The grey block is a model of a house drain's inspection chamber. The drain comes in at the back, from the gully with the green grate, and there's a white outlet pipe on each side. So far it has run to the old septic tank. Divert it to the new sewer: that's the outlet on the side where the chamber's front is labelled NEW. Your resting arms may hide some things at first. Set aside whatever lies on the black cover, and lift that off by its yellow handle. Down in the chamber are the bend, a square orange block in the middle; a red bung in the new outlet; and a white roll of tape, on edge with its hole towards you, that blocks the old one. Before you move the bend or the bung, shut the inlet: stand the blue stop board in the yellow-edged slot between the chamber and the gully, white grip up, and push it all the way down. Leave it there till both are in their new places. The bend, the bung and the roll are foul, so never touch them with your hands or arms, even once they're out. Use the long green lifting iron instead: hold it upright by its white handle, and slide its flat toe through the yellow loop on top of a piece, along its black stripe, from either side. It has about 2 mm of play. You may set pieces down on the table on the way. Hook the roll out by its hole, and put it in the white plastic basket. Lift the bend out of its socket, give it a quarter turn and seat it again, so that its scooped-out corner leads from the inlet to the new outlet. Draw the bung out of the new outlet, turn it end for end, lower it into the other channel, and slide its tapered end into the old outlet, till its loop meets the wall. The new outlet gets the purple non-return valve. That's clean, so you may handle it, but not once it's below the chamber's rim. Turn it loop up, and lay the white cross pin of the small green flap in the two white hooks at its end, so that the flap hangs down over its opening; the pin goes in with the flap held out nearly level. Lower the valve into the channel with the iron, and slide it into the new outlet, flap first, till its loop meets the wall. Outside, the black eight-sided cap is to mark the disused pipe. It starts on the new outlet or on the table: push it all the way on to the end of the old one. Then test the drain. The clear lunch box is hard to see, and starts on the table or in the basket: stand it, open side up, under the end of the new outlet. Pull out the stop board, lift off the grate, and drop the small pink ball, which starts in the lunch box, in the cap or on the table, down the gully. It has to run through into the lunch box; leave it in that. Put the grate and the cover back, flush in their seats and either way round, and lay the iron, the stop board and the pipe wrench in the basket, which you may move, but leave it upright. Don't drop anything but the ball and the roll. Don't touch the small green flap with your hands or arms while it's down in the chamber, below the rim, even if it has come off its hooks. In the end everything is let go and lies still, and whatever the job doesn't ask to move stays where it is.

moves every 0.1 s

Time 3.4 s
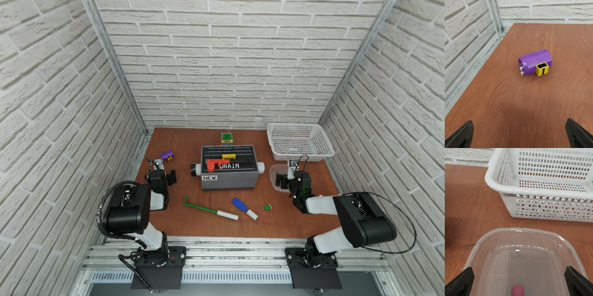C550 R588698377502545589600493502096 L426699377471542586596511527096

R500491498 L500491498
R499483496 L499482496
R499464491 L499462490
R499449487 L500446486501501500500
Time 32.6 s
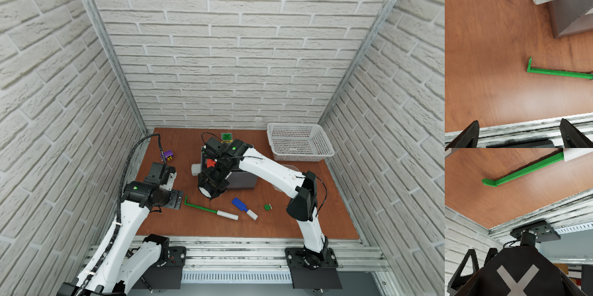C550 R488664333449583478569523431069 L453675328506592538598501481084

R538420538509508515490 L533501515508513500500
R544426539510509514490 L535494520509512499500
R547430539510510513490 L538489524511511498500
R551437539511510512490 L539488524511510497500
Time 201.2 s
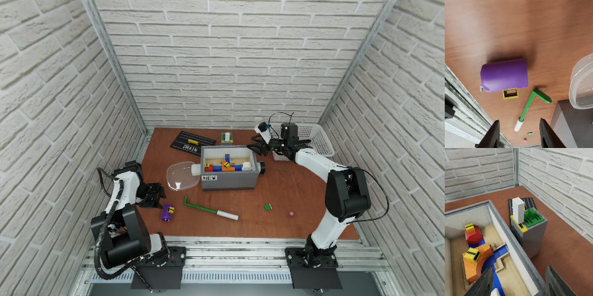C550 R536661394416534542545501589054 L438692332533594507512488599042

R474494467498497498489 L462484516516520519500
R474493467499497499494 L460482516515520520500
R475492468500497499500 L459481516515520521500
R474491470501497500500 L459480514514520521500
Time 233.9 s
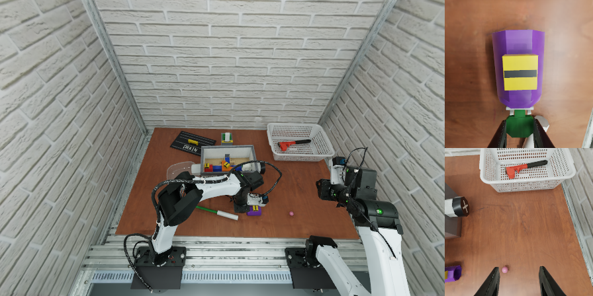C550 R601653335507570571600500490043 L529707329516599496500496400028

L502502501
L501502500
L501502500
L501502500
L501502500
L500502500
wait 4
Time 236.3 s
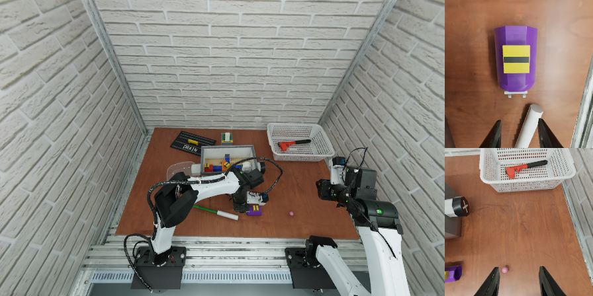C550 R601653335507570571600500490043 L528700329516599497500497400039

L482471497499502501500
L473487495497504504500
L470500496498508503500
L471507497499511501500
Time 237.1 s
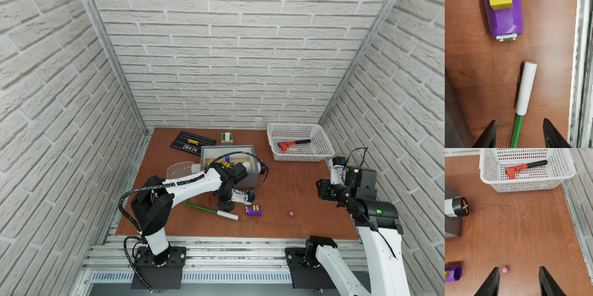C550 R601653335507570571600500490043 L510694328515599496487498401050

L477511493499515497500
L479513493498514497500
L487512496499512497500
L495509499499510497500
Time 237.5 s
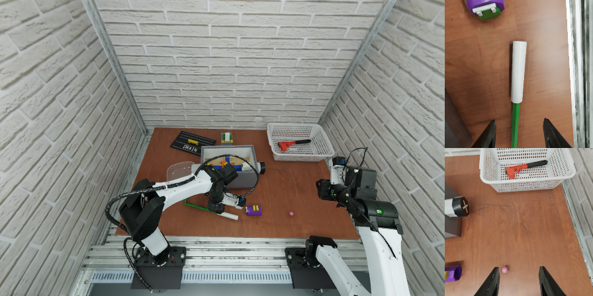C550 R601653335507570571600500490043 L503696327516599494477498403050

L501507500499507497500
L503506500499505498500
L502506498498503499500
L502506497498502499500
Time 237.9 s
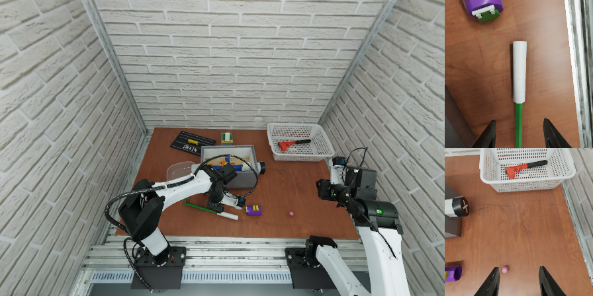C550 R601653335507570571600500490043 L503696327517598495473499404050

L501506497498502499500
L501506497498502499500
L501506497
L501505498
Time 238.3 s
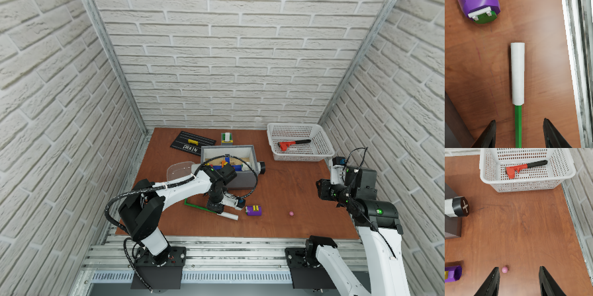C550 R601653335507570571600500490043 L503697327518598494472499404050

L501504499
L500503500
L499503500
L499503500
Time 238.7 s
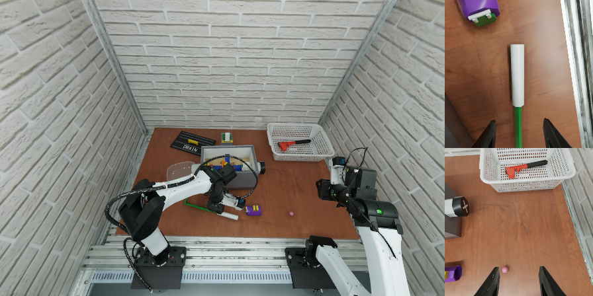C550 R601653335507570571600500490043 L504697327518598493471499404050

L499503500
hold
hold
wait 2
L500510498499500502500
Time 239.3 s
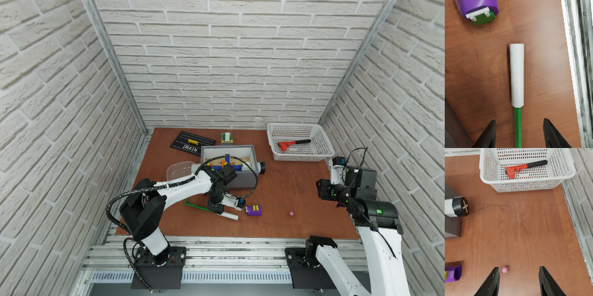C550 R601653335507570571600500490043 L503698327518598492471498404050

L501521497498500503500
L502530497498500502500
L504533498
L507527500
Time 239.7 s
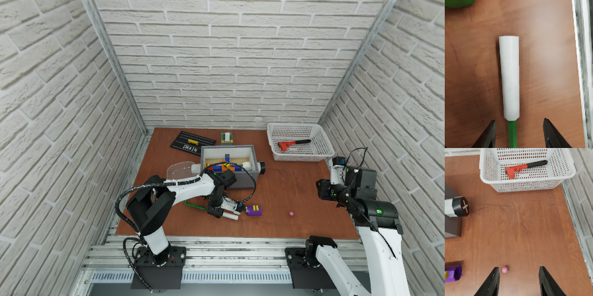C550 R601653335507570571600500490043 L502708325514598489471493404050

L510522502502499497500
L511517504503499496500
L510515504503499496500
L509510504503500496500
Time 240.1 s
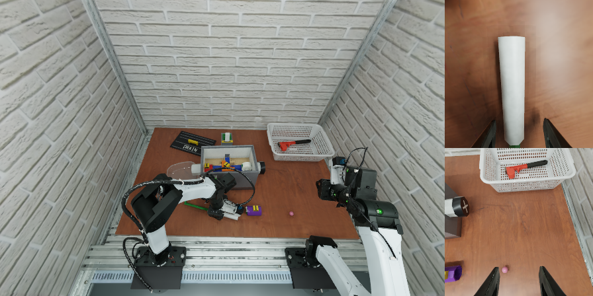C550 R601653335507570571600500490043 L503714326515598490472495404050

L509506504503500496500
L508502502503500497500
L506501501
L504500499
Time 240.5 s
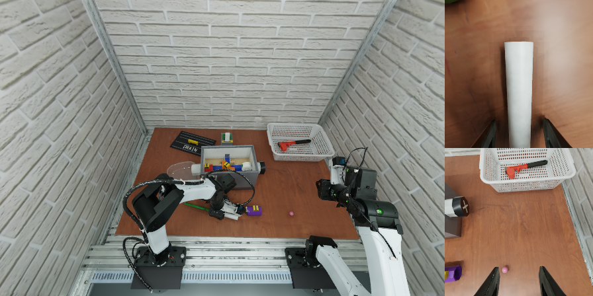C550 R601653335507570571600500490043 L504715327518598493471498404050

L503499499
L503499499
L503499499
L502499499
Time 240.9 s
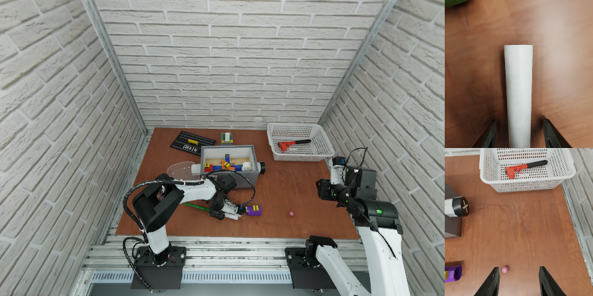C550 R601653335507570571600500490043 L505715327518598493471498404050

hold
hold
hold
L500499501500500500460
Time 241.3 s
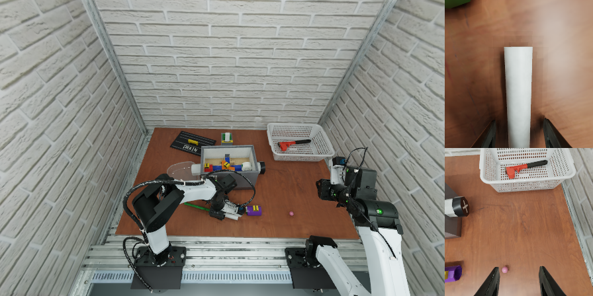C550 R601653335507570571600500490043 L505715327518598493472498404040

L500499501500500500460
L500499501500500500478
L500499501500500500490
L500499501500500500490
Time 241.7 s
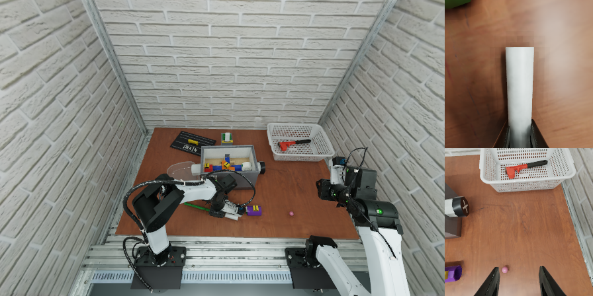C550 R601653335507570571600500490043 L505715326518598493472498404020

L500499501500500500490
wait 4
R496500510504499500500 L501484503501500499490
R493500521508498499500 L501468505502499498490
R487499529513496500500 L499450507502496496490
R484494534516496501500 L495436508502493493490
